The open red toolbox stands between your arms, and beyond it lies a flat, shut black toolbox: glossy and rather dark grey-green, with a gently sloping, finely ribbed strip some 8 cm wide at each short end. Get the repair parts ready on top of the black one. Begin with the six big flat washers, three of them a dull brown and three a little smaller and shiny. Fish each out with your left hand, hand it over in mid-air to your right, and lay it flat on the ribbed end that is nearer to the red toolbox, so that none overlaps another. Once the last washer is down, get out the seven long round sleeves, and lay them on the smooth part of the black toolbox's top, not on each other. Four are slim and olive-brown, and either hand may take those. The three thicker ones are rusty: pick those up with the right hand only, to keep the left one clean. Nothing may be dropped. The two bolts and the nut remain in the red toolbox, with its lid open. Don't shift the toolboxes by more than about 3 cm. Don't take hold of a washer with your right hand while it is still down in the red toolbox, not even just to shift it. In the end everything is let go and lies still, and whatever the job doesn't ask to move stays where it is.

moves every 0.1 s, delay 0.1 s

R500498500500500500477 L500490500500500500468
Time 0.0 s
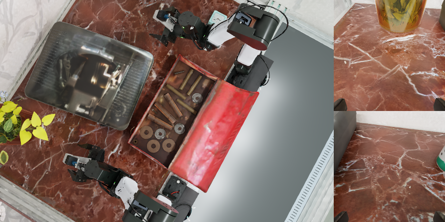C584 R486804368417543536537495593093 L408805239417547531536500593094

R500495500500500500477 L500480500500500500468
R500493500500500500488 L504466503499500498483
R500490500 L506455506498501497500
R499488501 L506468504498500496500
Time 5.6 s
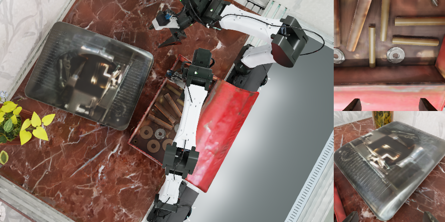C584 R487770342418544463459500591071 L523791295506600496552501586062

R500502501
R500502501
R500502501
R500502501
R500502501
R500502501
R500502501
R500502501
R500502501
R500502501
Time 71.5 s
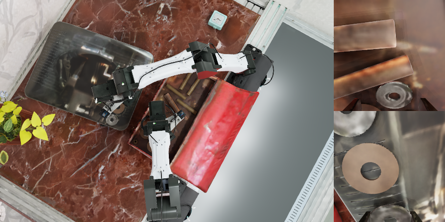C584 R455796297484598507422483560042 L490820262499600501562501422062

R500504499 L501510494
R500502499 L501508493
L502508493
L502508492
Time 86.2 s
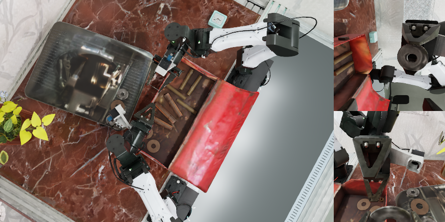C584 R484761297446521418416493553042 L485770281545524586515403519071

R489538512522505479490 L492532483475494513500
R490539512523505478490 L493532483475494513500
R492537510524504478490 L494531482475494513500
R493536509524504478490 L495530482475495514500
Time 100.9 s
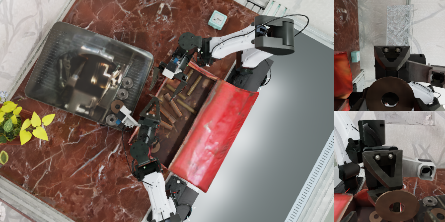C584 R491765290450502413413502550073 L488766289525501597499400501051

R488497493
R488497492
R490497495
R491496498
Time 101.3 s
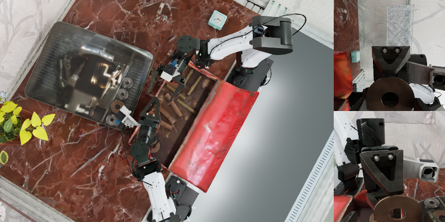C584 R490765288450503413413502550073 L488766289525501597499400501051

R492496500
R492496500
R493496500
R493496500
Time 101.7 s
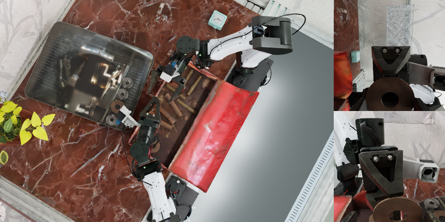C584 R490765288450503414414502550073 L488766289525501597499400501051

R494496500
R497497499
R499498499
hold
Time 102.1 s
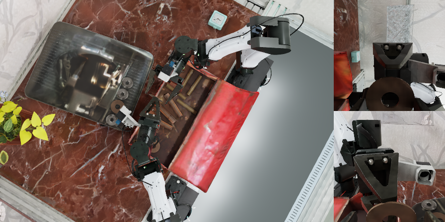C584 R488764288449502414414502551073 L488766289525501597499400501051

hold
hold
hold
R500500500501500499467
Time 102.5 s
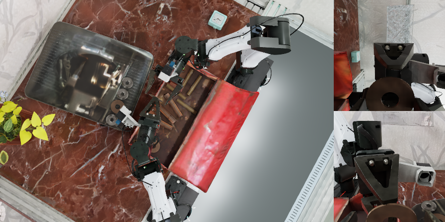C584 R488764288449502414414501551073 L488766289525501597499400501051

R500500500501500499467
R500501500501500499483
R501501500500499499491
R501501500500499499491
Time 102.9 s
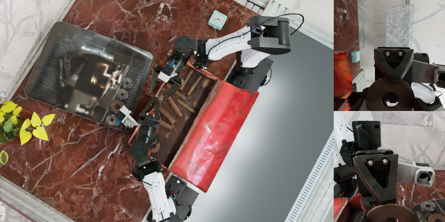C584 R488764288449502414414501551051 L488766288525501597499400501051

R501501500500500499491
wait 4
L500500500500500500521
L500500500500500500521
L500500500500500500514
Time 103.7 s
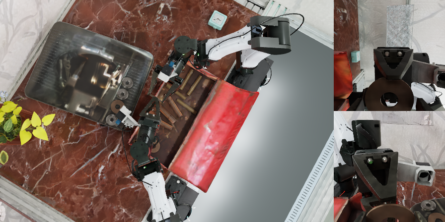C584 R488765288449503414414502551051 L488766288525501597499400501070

R501498500
R501497500
R501497500
R501497500
R501498500
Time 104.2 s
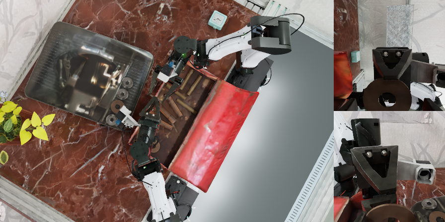C584 R488764288449503414414502551050 L488766288525501597499400501070

R504499506 L496501491499501502500
R508499512 L492503483499503504500
R509501518502500499490 L493509477496509509500
R509503520505500498490 L496516475493514514500
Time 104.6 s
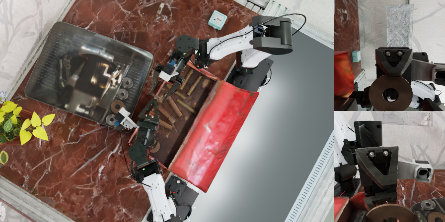C584 R489763290448502414414501552050 L486766286526501597502400501070

R506508518507499495490 L504522477491519517500
R502512515509499493490 L509522479490521518500
R497513513510499491490 L510518481491522518500
R495513512510500491490 L510517481491521518500
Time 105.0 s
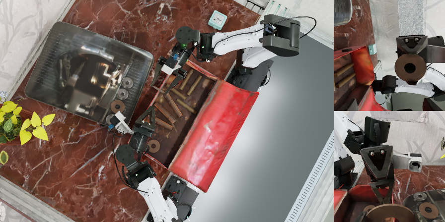C584 R490763296447510416415498553050 L484772280539516591521403508070

R495515511511500490490 L510517481491520517500
R495517512512500489490 L510520480490520515500
R494517513513501489490 L509523479489520514500
R492520515515502487490 L509523478489519514500
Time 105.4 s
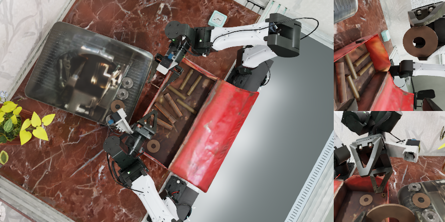C584 R487763299447522418416495553050 L484776277549531582541409510070

R491525515516503485490 L510521476490520515500
R491527516517504484490 L511520475490520516500
R492527516518504483490 L508520476489520517500
R493527516518504483490 L507520475488519518500
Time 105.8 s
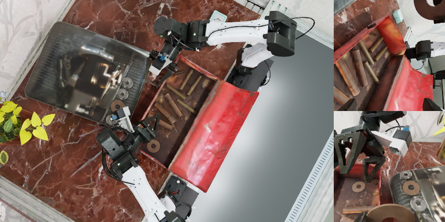C584 R482766303446539425417494556050 L485782273556546569558419507070

R493525515519503483490 L507519475488519518500
R495525515519503484490 L508519474487519518500
R495524513519503484490 L507518475487519518500
R496524512518503484490 L507518476487519517500
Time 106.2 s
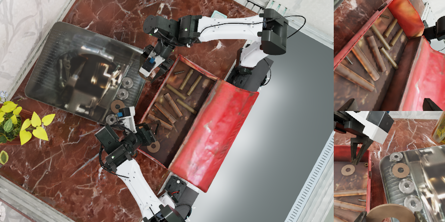C584 R478769307448558437419491558050 L485787268555563555574433502070

R496524513518503483490 L505517476487519517500
R495523513518503483490 L504517476487519518500
R496522514519503484490 L504516476486519518500
R497522514519503484490 L503516477486518518500
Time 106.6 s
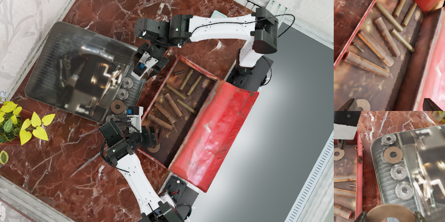C584 R474772310453573451420489560050 L485793265549577539586449492070

R497523514519503484490 L502516477486518518500
R497523514519503483490 L500517477486517518500
R497524515519503483490 L500516476486517518500
R498524515519504483490 L499516477486517518500
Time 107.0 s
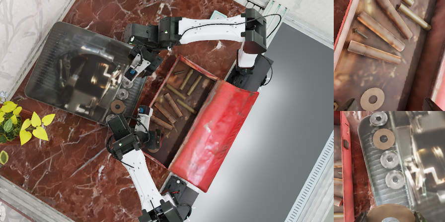C584 R470775313460585467421486560050 L486798261538589524592466479070

R499525516519504484490 L498517476486517519500
R499525516519504484490 L498519475485517519500
R499527516519504483490 L497521474485516519500
R499528516519504483490 L496523473485516519500
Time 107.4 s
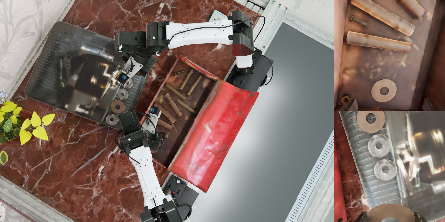C584 R466779317468593484421483559050 L485803258523597511592482465070

R501531515519505483490 L495525474485516519500
R503534514519505483490 L493526476486516520500
R506532512515504486490 L493525479487513517500
R508528510511504488490 L492522481490509514500
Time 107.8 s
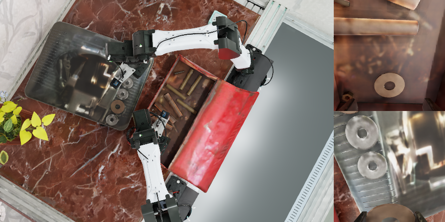C584 R462787319477597502421480559050 L485811253505600499587495451070

R510523508507503491490 L492517484492506510500
R509521505505502492490 L493513486493505508500
R509520503503501492490 L496508488494504505500
R509521502502501492490 L498508488494502503500
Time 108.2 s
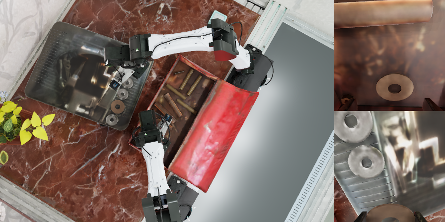C584 R463789321479597508422478559050 L483815252496600497584501446070

R509522501501501492490 L499508487494501502500
R509524501501501492490 L500509486494500501500
R509524501501501492490 L500510485494500500500
R508524501501501493490 L500509485494500500500
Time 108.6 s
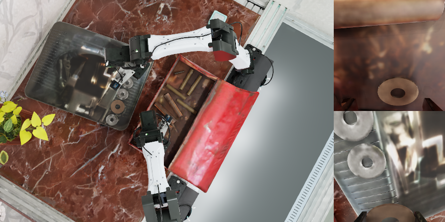C584 R463790321480598508422479559050 L482818252495600497584503445070

R508521500500501493490 L500506486494500500500
R508519500500501493490 L501503488494500500500
R507516500500501493490 L501502488494500500500
R508516500500500493490 L501501487494500500500
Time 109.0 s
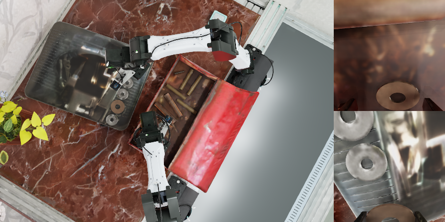C584 R463792321480598508422479559050 L482819251494600497583503445070

R508516500500500493490 L501501487494500500500
R508516500500500493490 L501500489495500499500
R508514500500500494490 L501500491496500499500
R506510500500500496490 L501500494
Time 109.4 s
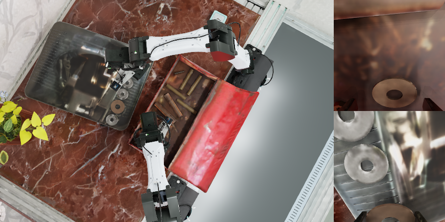C584 R463795321482598509422481559050 L482819249495600493583501445070

R505504500 L501500497
R503501500
R502500500
hold
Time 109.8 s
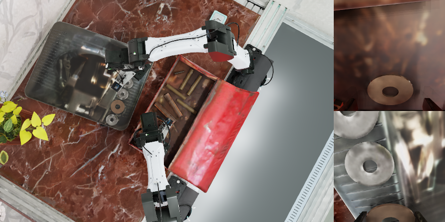C584 R464796321484598509421482559050 L483819248495599491583500444070

hold
hold
hold
hold
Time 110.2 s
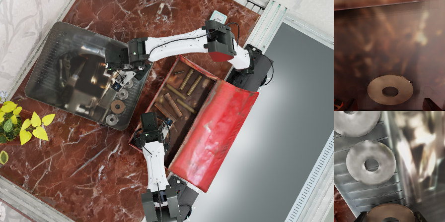C584 R465796321485598509421482559050 L483819248495599491583500444070

R499500496
R498500493
R498500493
R497501494 L501501502
R497500497 L502502502
R497501499 L502505502
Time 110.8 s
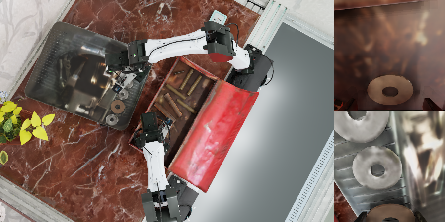C584 R465797319486599509421483559050 L483819248495599491583499444070

R496501499 L501507502
R496503499 L500508503
R496505499 L500508504
R496505499 L500505505
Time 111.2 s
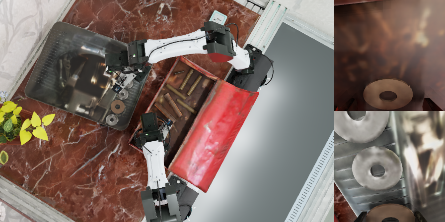C584 R465797319486599509421483559050 L483821247495599490583499444070

R497504499 L500503505
R496502499 L500503505
R496501499 L500503504
R496501499 L500503504
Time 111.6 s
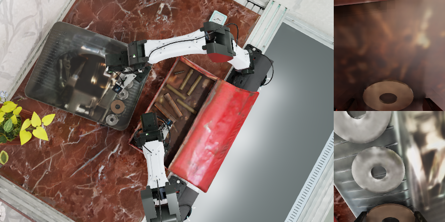C584 R465798319486599509421484559050 L483821247495599490583499444070

R496501499 L500503505
R497501499 L500503505
R498500499 L500503505
R499500499 L500503504
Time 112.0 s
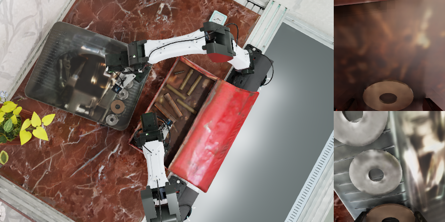C584 R464798319485598509421483559050 L483821247495599490583499444070

L500503505
L500503505
R500500500500501499514 L500503505502499500469
R500501501500501499512 L500503504502499500469
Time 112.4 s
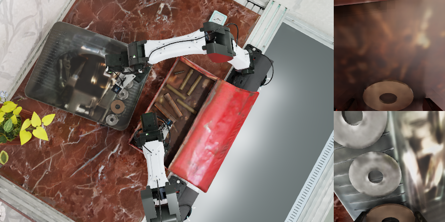C584 R464798319484598508422482559053 L483822248494599491583500444056

R500500500500500499508 L501503502501499500484
L501502501500499500490
R500497501 L501502501500499500490
R500497501 L501502501500499500490
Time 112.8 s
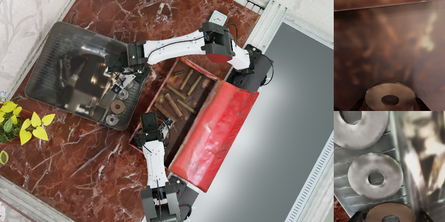C584 R464799319485599509422483560062 L482822248494599491583500444051

R499497500 L501502501
R499497500 L501503501
R499498500 L501503501
L501503501
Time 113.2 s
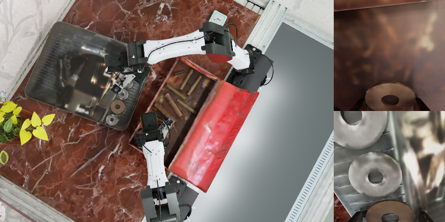C584 R464798319485599509422483560062 L482822248494599491583500444051

L501502501
L501502501
L501502501
L501503501
R500495500500500500513 L501497503
R500491500500500500513 L501492505
R500484500499500501507 L501483506501497497490
